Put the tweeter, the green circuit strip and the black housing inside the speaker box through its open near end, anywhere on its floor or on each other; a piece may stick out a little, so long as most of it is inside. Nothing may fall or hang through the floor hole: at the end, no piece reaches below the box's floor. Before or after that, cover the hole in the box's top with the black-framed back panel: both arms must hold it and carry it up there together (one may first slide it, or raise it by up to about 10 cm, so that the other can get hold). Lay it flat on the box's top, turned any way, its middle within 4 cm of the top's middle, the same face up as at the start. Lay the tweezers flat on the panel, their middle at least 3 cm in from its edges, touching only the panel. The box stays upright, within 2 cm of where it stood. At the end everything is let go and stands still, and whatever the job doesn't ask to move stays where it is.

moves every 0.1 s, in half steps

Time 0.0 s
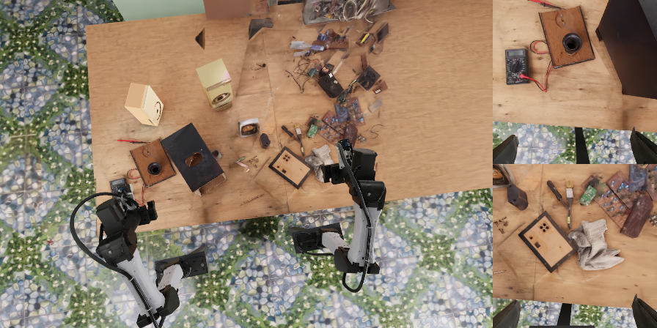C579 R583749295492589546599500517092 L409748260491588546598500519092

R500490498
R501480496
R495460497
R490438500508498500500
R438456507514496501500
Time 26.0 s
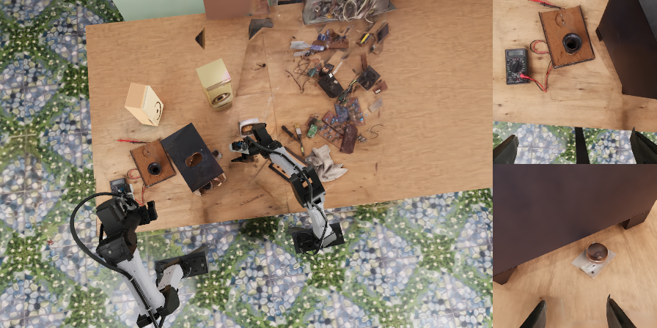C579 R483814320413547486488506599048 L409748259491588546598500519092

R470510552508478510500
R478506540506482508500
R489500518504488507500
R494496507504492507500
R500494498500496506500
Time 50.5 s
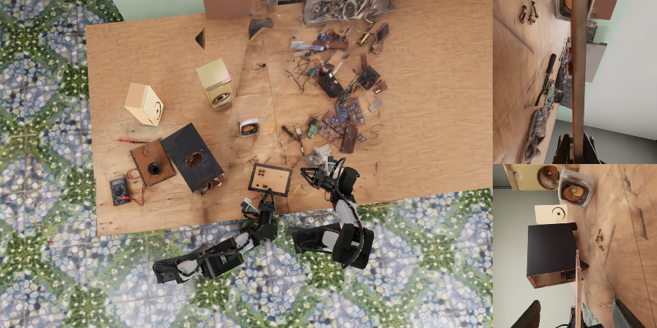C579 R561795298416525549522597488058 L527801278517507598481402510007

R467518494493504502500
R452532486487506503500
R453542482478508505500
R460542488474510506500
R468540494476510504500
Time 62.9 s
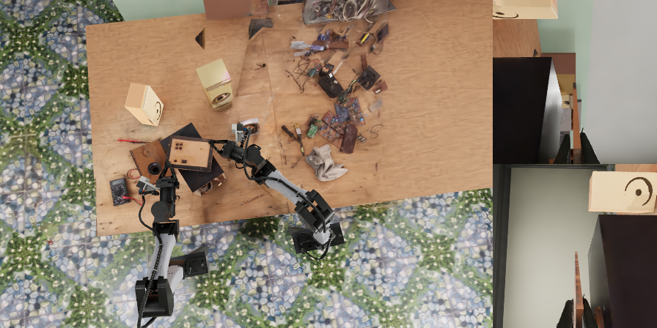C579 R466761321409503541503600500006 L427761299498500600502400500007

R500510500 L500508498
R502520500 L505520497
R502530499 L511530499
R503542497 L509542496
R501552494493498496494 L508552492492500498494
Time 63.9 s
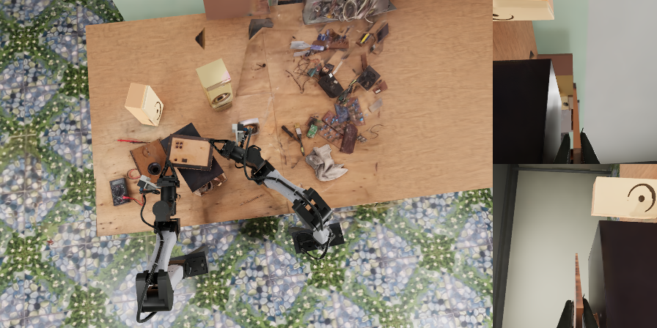C579 R466762322410499544500600504006 L427762301497497600504400497007

R503540488491494494494 L507540487491500496494
R503540488491494494494 L507540487491502496494
R502532490493496496494 L506532491492502498494
R501518494497496497518 L505518495496502499518
R501508496499496498518 L505508497498502500518
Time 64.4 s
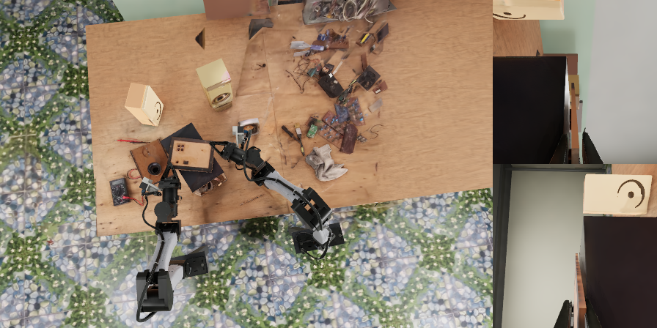C579 R467767321410503543503600500016 L428766299497499600501400499017

R500504498500498500514 L504506499498502501513
L502510499
L500510498
R502496500 L500510498
R502494500 L500508498
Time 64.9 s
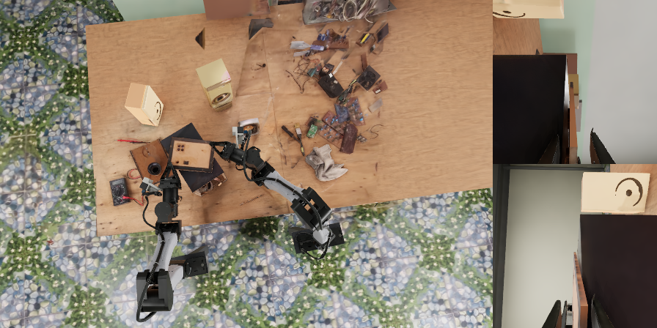C579 R467767320409503542503600499023 L428766299497500600501400500023

R502494500 L500504498
R501496502 L500502500
R501496502
hold
hold
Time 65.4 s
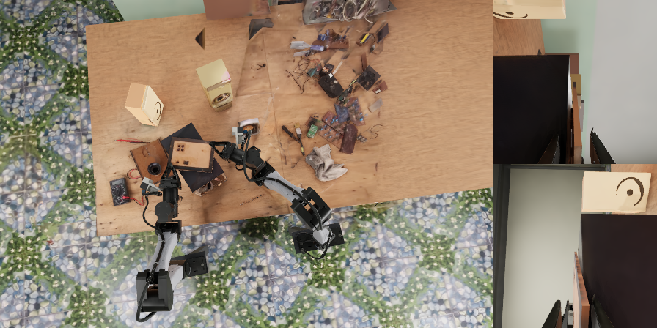C579 R467767320409503542503600500023 L428767299497501600502400501023

R511498499 L497498489
R521498497 L495498478
R546498491 L488496456
R567486488 L482492440
R601470492500510500500 L494482424502514515500
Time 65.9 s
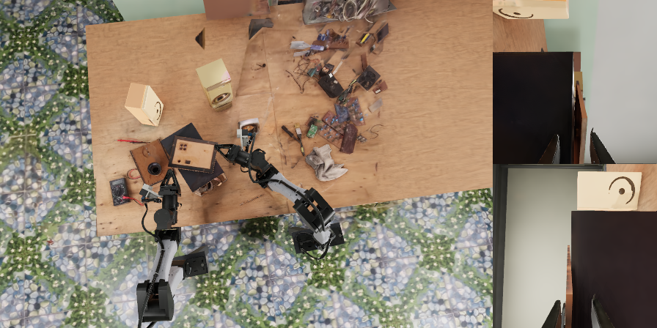C579 R471770318409504541504600498023 L428768293498502600502400502023

R622466500497518497500 L506472417503526530500
R642456509495530495500 L539460403508546551500
R653448514495538495500 L568458391512560567500
R629446514499534496500 L598470397515572578506
R600452513500530498500 L614484409518578585506
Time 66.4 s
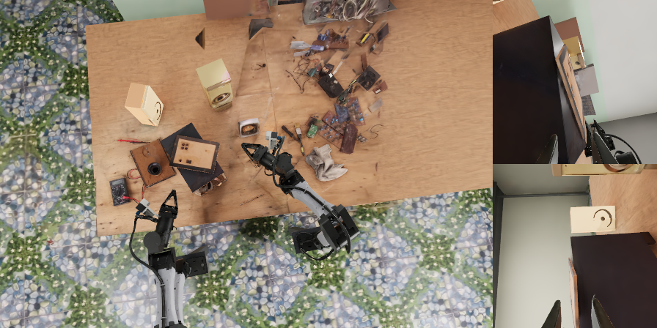C579 R500766319418513556509599490023 L436762271525505597534406496027

R555470510502518499500 L621500437517580589500
R530482505502512499500 L621504460517578589500
R516486504502508500500 L624492484525578591500
R514486501504506501500 L622488500531576590500
R512484501504506501500 L619508501536578587500
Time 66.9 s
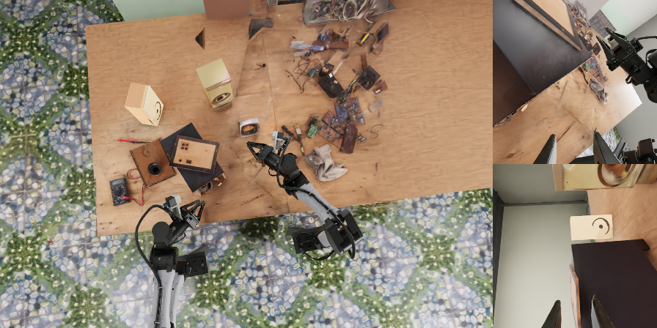C579 R504766320421514560509599489023 L462771263564531571567433468028

R512482501504506501500 L617524501538578586500
R510480502504504501500 L611538503542576581500
R508486502 L604544512543572577500
R503496503 L593564523536564569500
L588570534536558563500
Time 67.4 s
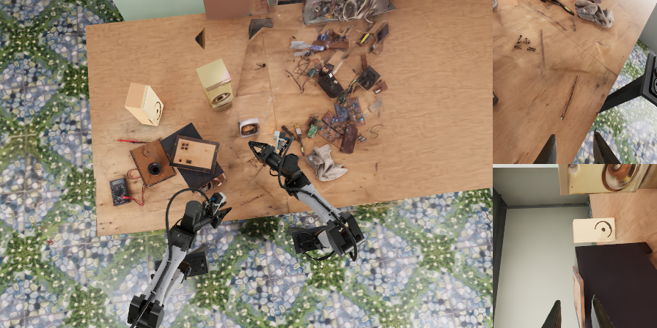C579 R506763320422513562508599490023 L487788260572559537561472426028

L580590536531550557500
L574604533528544552500
L557582529525534539500
L541558527522526528500
L526516529519514513500
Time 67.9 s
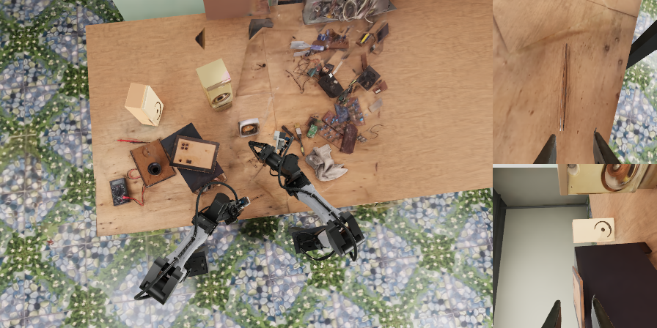C579 R506764320422513562509599490023 L498811259559577523542494409028

L519492532516506504500
L515480531513502499500
L516478529509500498500
L516480527507498498500
L515480524507498498500
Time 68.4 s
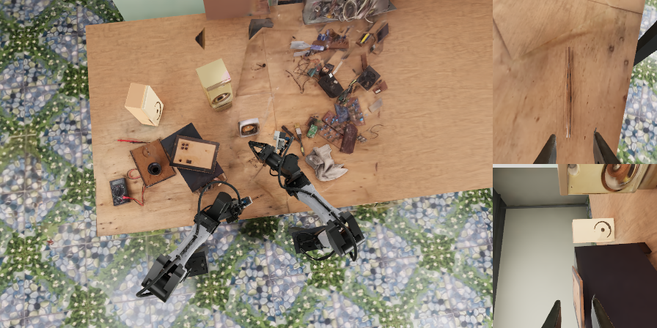C579 R506764320422513562509599490023 L499810261558577525540499408028

R498496500 L510486517
L506492510
R500496500 L505496505
R500496500
R500496500
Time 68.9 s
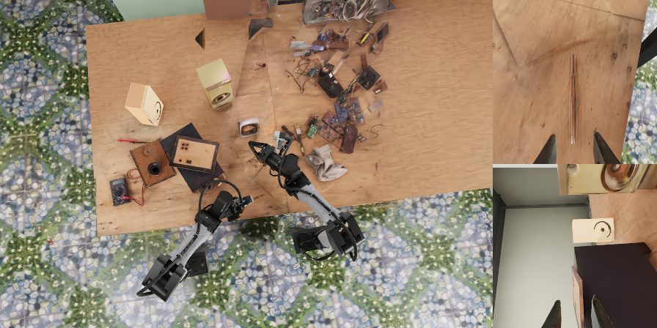C579 R506764320422513562509599490023 L500809263559577526540501408028

R500496500
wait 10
L505508503
L513518505
L526540511
L535556515
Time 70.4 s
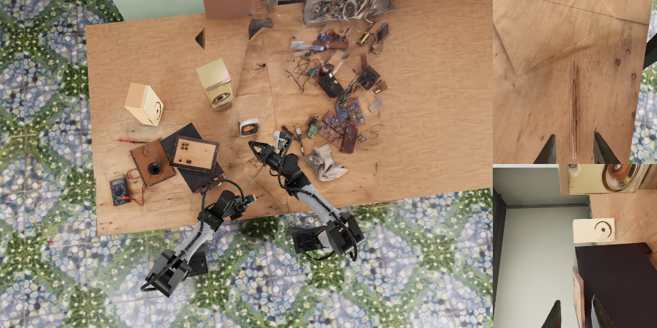C579 R506763320422513562509599491023 L504812265560575527540501408028

L535558515
L530554514
L524540512
L518534511
L511526505
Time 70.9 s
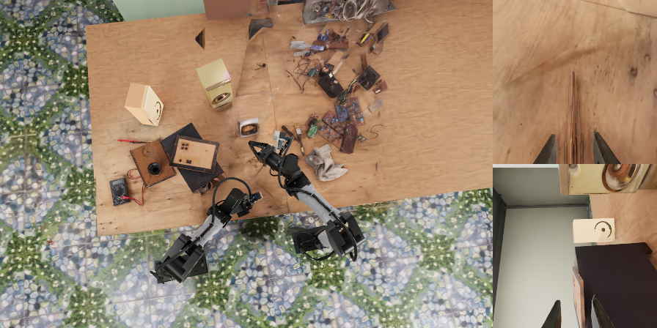C579 R506763320422513562509599491023 L510821268559576526540501408028

L507520504
L503512503
L500506502
L498504500
L498504500
L498504500
L496504499
L498504500
L499504498
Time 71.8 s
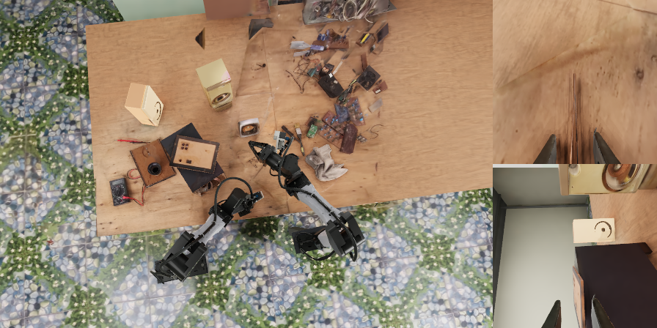C579 R506763320422513562509599491023 L511824268559576527540501409028

L498504500500500500471
L499502498500502500471
L497502497498502500491
L497502497498502500494
L497502497498500500494
L497502497498500500494
L497496497
L497488497
L499472496
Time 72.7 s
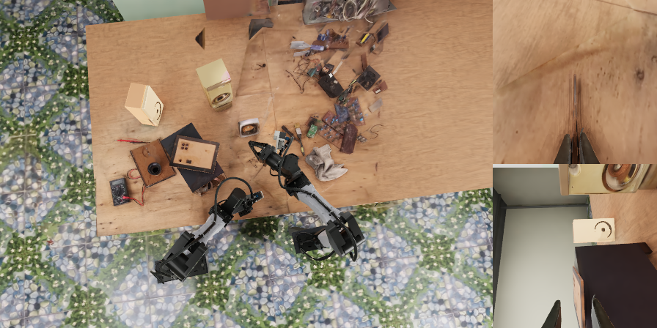C579 R506763320422513562509599491023 L511823268559577526540500408006

L499456496
L500452500
L504446507505500495494
L509450513508500494494
L509454513508500494494
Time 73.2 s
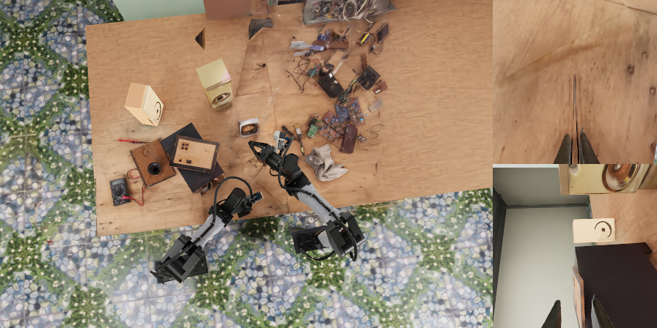C579 R506763320422513562509599491023 L510821267557579523540498408006

L510460511508500494494
L508464510508500494494
L508464510508500494494
L506464510508500494494
L506468510507500496494
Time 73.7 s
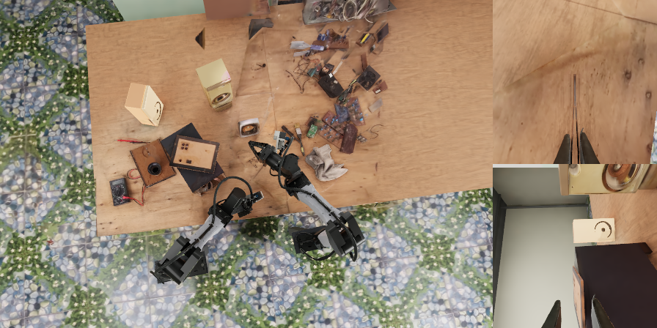C579 R506763320422513562509599491023 L511818267558577525540500408006

L504480507
L501494502
hold
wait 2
L492482500500498500494
L483462502500494500494
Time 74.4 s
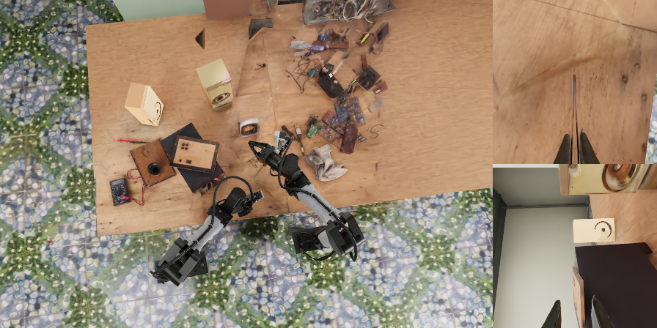C579 R506763320422513562509599491023 L510816267558577525540499408006

L469414507502486499494
L459374515505480497494
L450348527507472496494
L447340532508470494494
L443352531505468497494
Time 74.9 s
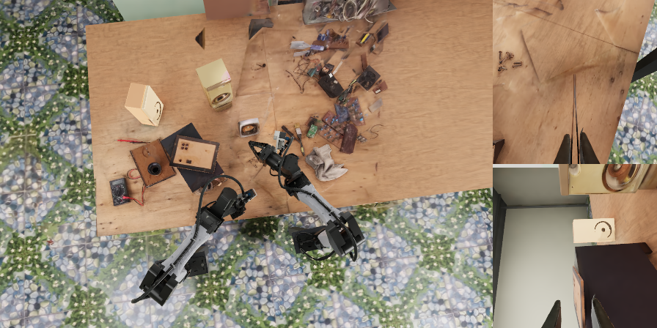C579 R506763320422513562509599491023 L503792267555577531548500413006

L439360530503468497494
L434376541502468499494
L428386550504466499494
L418408564504466499494
L412426573502468499494
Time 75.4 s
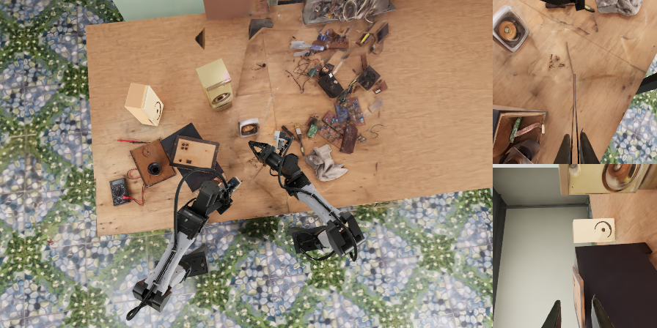C579 R506763320422513562509599491023 L487763275548576544567501425006

L402448587500468500494
L401470599498470500494
L397498608496472501494
L394510612494474500494
L400516611494476500494
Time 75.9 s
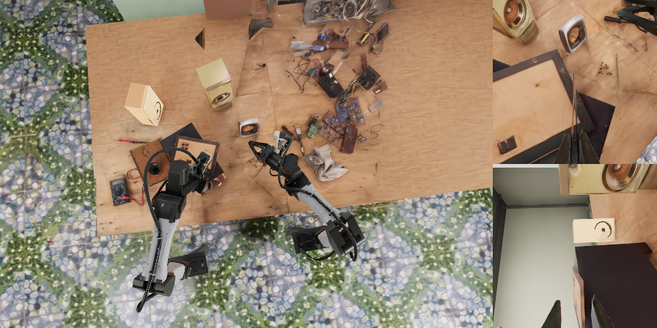C579 R506763320422513562509599491023 L463754296536575555583501444006

L405518608496480501494
L444538583496488501494
L478558563496494499494
L502562540
L505568522492500500494
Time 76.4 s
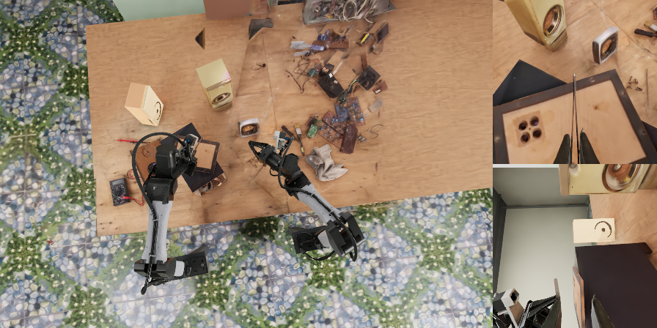C579 R506763320422513562509599491023 L454755310531573561587503451006

L504574507485500500494
L503570505485500500494
L500560506488500499494
L500556506488498499494
L501552504488500499494
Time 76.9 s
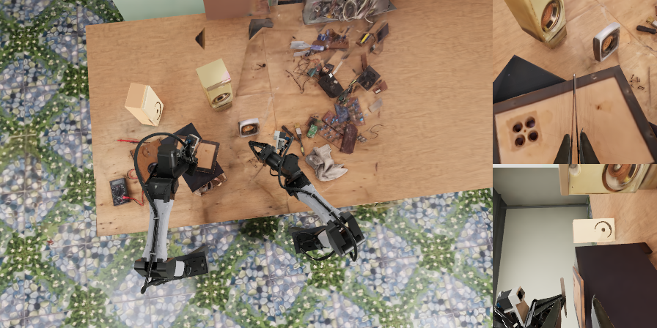C579 R506763320422513562509599491023 L454758310531574560587503451006

L501550504490500500494
L501550504490500500494
L501550502488500499494
L501540502490500500518
L503526503494500500518
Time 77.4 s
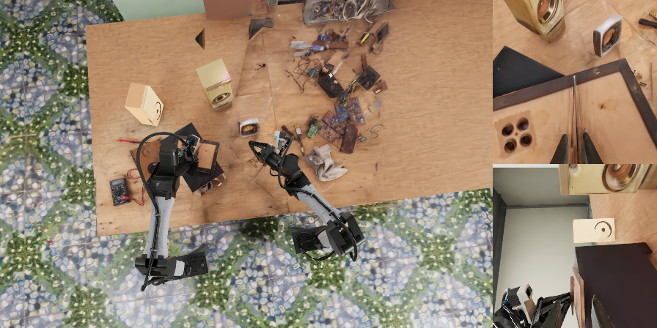C579 R506763320422513562509599491023 L454764310531576557587501451016

L501514502496500499513
hold
hold
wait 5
L499490498
L495480495
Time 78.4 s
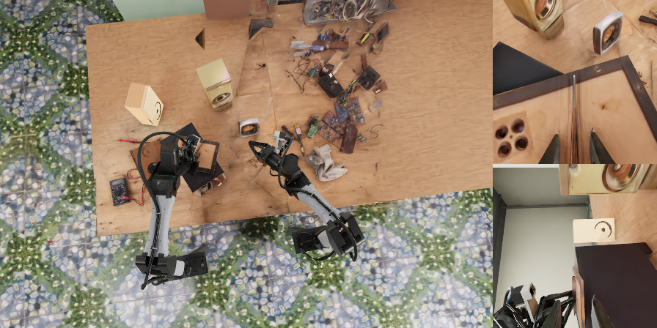C579 R506763320422513562509599491023 L454765310531577556587500451023

L489458487
L484434482
L471404468508500500500
L462386455510500500500
L465396452512500501500
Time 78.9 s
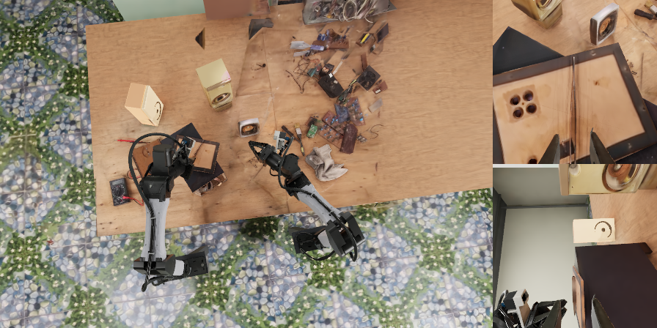C579 R506763320422513562509599491023 L450758304531580551588496453023

L473396460518502502500
L484416471518504502500
L490438483516504502500
L493452488514504503500
L495458488512502503500
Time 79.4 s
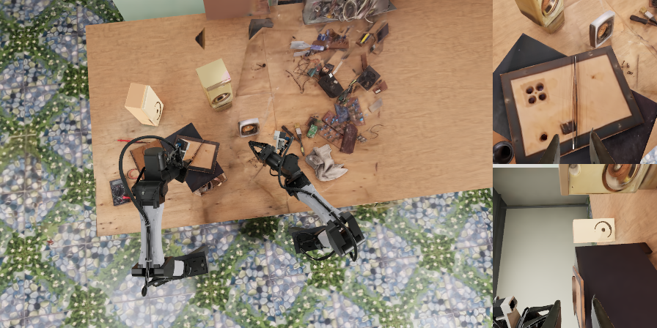C579 R506763320422513562509599491023 L448751301532579553588497452023

L495458488512502503500
L495458488512502503500
L494462490512502503500
L496470493508500502500
L497486495
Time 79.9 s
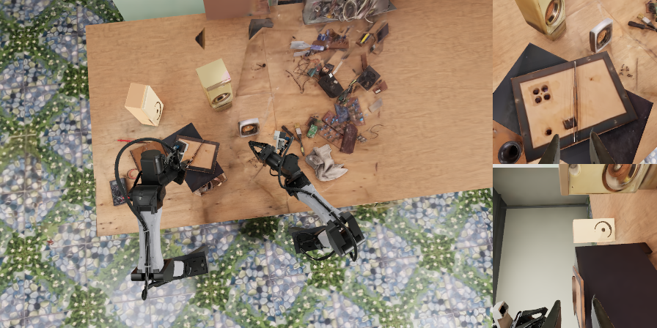C579 R506763320422513562509599491023 L448746300531576556587500451023

hold
L500506502
L500506502
L500506502
L500506502
L500506502
L500506502
L500506502
L500506502
L500506502
L500506502
L500506502
L500504502
L500504502
L500504502
L500504502
L500504502
L500504502
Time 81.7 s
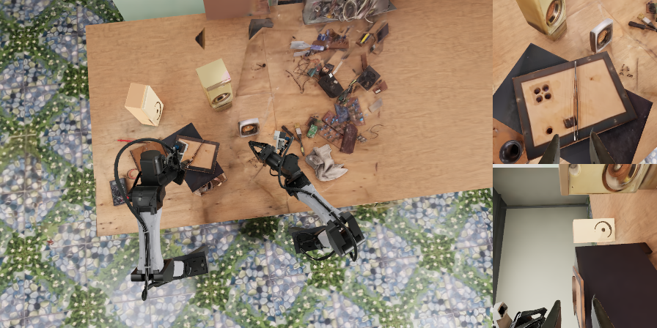C579 R506763320422513562509599491023 L448745299531576557587501451023

hold
hold
hold
hold
hold
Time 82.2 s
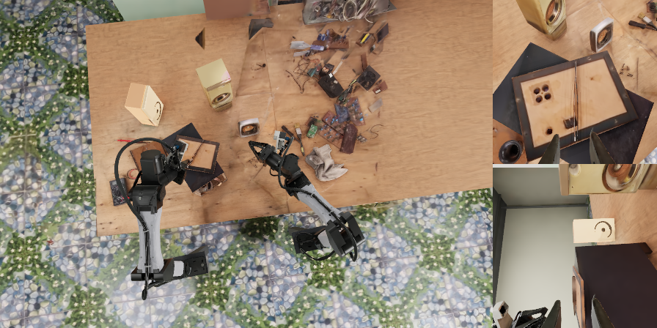C579 R506763320422513562509599491023 L448746300531577556587500451023

hold
hold
hold
hold
hold
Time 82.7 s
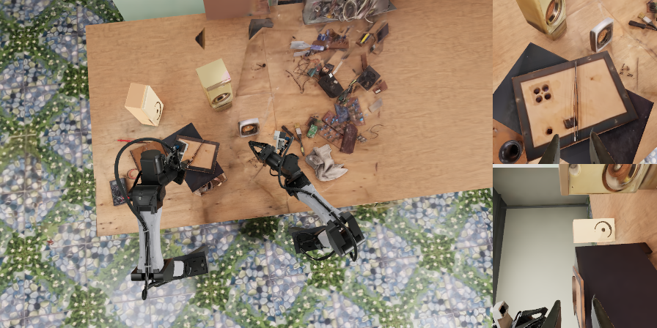C579 R506763320422513562509599491023 L448746300531577556587500451023

done
